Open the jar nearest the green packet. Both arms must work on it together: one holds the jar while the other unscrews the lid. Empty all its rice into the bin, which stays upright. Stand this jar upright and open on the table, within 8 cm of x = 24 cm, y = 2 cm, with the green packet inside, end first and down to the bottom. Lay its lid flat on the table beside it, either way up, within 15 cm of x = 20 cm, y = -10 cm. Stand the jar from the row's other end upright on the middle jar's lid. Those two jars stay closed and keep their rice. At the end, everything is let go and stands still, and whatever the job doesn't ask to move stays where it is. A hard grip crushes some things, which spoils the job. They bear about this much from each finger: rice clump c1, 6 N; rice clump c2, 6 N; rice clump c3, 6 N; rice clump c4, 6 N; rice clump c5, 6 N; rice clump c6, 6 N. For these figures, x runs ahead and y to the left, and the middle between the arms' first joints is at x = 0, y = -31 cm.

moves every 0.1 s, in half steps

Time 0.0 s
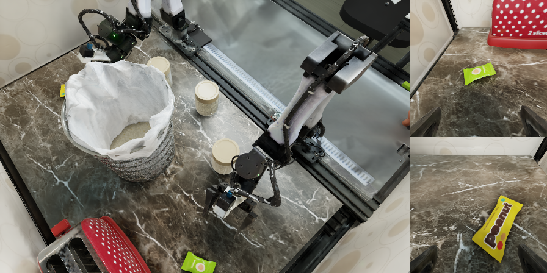C563 R404685398431550448439497579094 L511681276450544426420511560095

L509496508503512497500
L517492517506522492500
L526488528508534488500
L531490537510544485500
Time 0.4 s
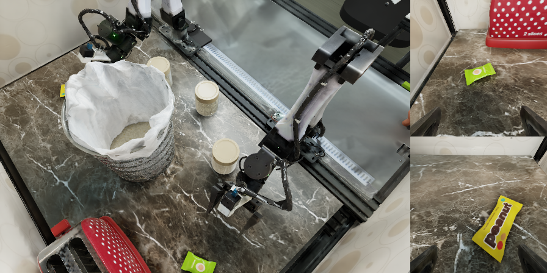C563 R404685398431550448439497579094 L513678277446545429424511564095

L534504550514552480500
L533516560517556477500
L531522568518560479500
L530520570516562482500
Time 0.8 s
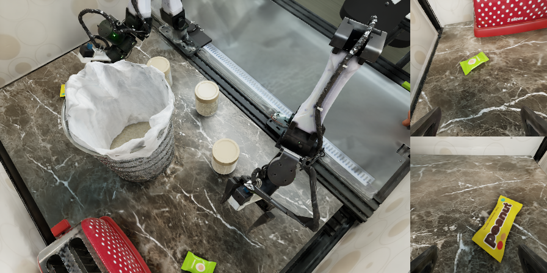C563 R404685398431550448439497579094 L521677282436554445441512580095

L528514571514564486500
L526506572512566492500
L523504578511566496500
L521506583510568501500
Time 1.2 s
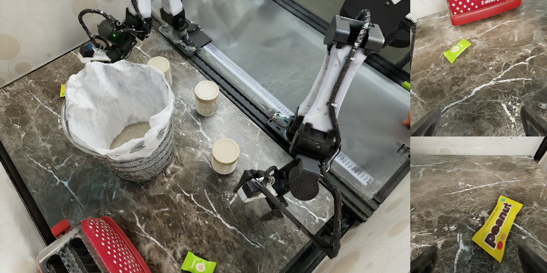C563 R404685398431550448439497579094 L528679289429561465463510593095

L519508592509568505500
L516508595509566508500
L514510601511566512500
L511506604510564516500
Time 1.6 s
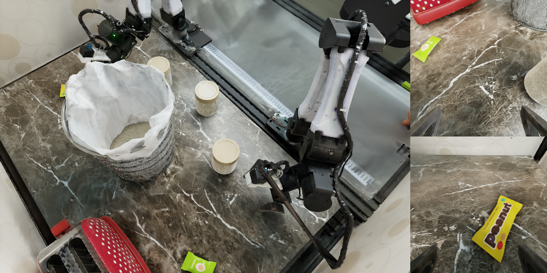C563 R404685398431550448439497579094 L532683299423562489490506599095

L507500603510558519500
L501492598509552521500
L498486585509544521500
L497482563507530519500
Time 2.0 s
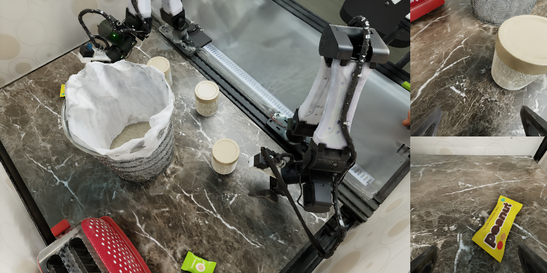C563 R404685398431550448439497579094 L533685311420559510514503599095

L496480551507522516500
L495480546508518515500
L496482544511516515500
L496482541512512513500
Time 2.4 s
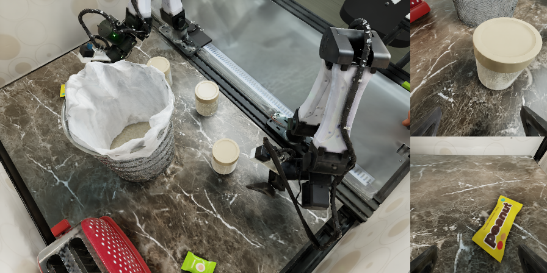C563 R404685398431550448439497579094 L534685316420557517524504597095

L496482536512510513500
L497480534511510512500
L496482536514508512500
L496482533514508512500
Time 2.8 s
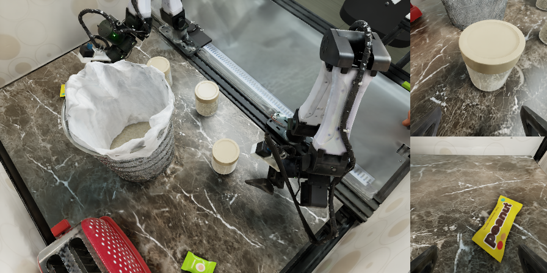C563 R404685398431550448439497579094 L534685319420555522529504596095

L495482527514504512500
L495482525513502509500
L496482520513500509500
L494482519513500509500
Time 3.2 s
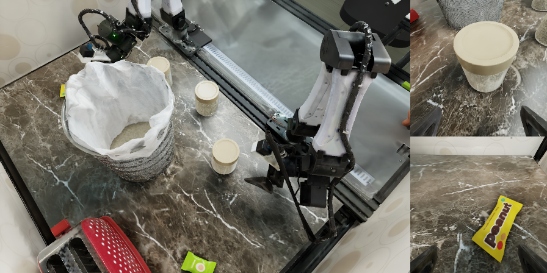C563 R404685398431550448439497579094 L534684320420555524531504595095

L496482517513500509500
L496482517515498507500
L496484515513498506500
L498488509509498505500
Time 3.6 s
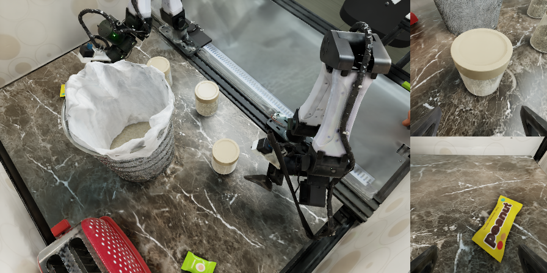C563 R404685398431550448439497579094 L533683322418551526531501595095

L499492504
hold
hold
hold
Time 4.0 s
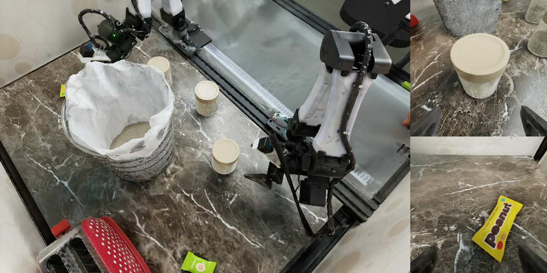C563 R404685398431550448439497579094 L533682322417550526530500595095

hold
hold
L485510503502502507500
L471518507504502514500
L457524511506504521500
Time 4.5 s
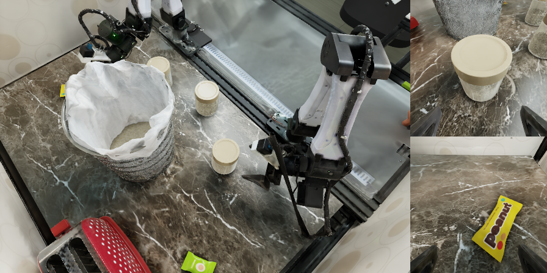C563 R404685398431550448439497579094 L531683323416546528531499595095

L450528515506504526500
L450524510507504529500
L449522504505504531500
L452518501504506529500
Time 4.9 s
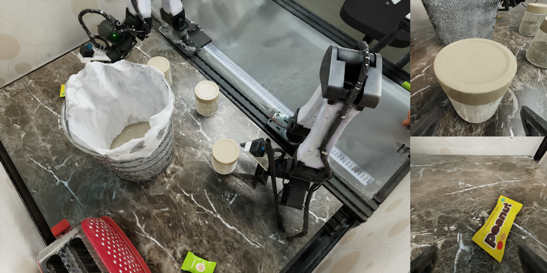C563 R404685398431550448439497579094 L525688326413535534535497594095

L453516502504508529500
L458514503504508529500
L461514506504510529500
L467510508504510527500
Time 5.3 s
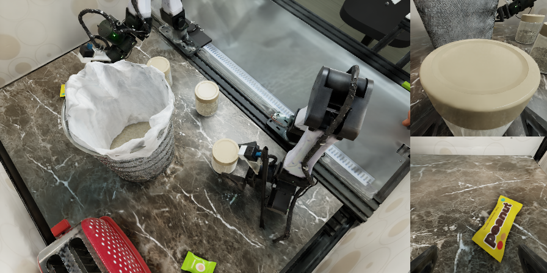C563 R404685398431550448439497579094 L519692327411521541541496591095

L471506507503510524500
L479498503499506517500
L486496498497504513500
L493494499496502507470
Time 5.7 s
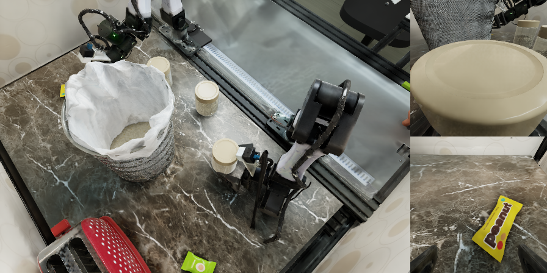C563 R404685398431550448439497579094 L516692327411514543543499590088

L496498505499502504470
L498500506500502503483
L498500506500502503487
L498500506500502503487
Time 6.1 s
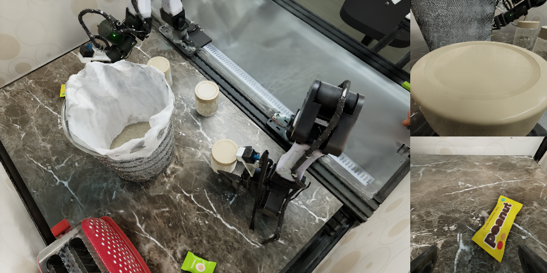C563 R404685398431550448439497579094 L515692327411513543544500590078

L500500506500500500487
L500478506498500496490
L500458503495498493490
L497442497486496488490
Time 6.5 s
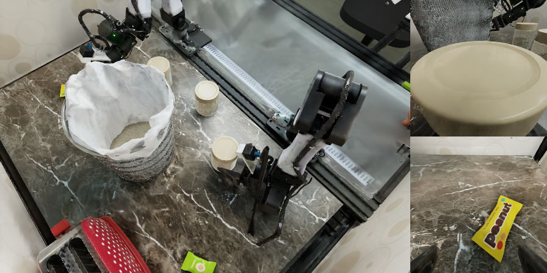C563 R404685398431550448439497579094 L515688328411514543544502590078

L498438496483494483490
R511486496493502489500 L498442499485492477490
R524470494488504480500 L498446499488488474490
R536448489481508470500 L497444500488486474490
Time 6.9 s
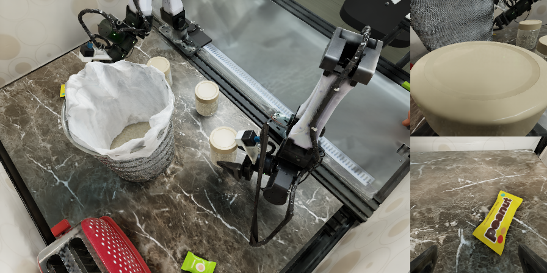C563 R406684399433553449440502580094 L514676328411524538542513590078

R540430481474510465500 L497440500486482473490
R547430479475512458500 L493424499484476473490
R554440486478512452500 L488404492478470476490
R564442489480512446500 L481380489473464482490
